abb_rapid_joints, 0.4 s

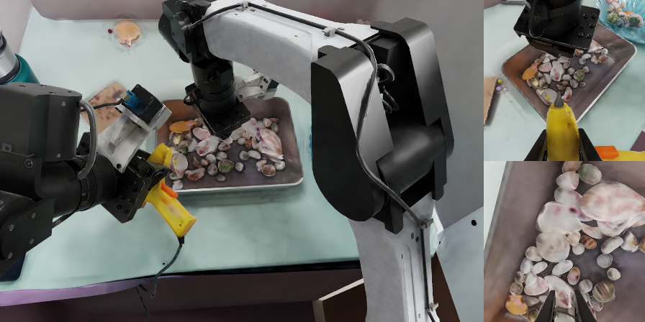R joints 25 128 105 -68 7 93, 396 -65 50, 4 -11 -99, -93 -38 1, 20. L joints -23 72 41 -16 19 18, 293 49 130, 47 -55 -69, -75 -66 1, 30. Camera 56 -1 558, 47 -15 -87, -17 -98 8
T_ROB_R: MoveAbsJ [25.1,128.3,105.4,-68.0,6.8,92.9], vmax, fine, tool0;
T_ROB_R: g_MoveTo 19.9;
T_ROB_L: MoveAbsJ [-22.7,72.0,41.0,-15.8,19.1,18.3], vmax, fine, tool0;
T_ROB_L: g_MoveTo 30.3;

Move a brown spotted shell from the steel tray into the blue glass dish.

T_ROB_R: MoveAbsJ [25.0,127.1,101.2,-65.3,6.7,92.8], vmax, fine, tool0;
T_ROB_R: g_MoveTo 19.7;
T_ROB_L: g_MoveTo 19.4;
